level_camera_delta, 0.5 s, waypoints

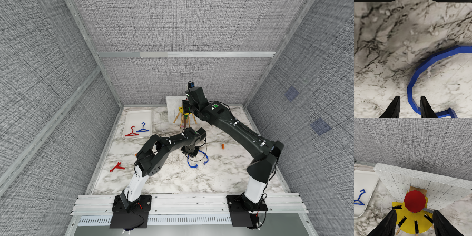R 66 467 504, -18 50 84, 97 -2 22, 50. L 82 771 323, 1 100 0, 90 0 -44, 29. Camera 796, 0 77 64, 100 0 0

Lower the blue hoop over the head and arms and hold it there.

R501501499499501499501 L499512499500501501499
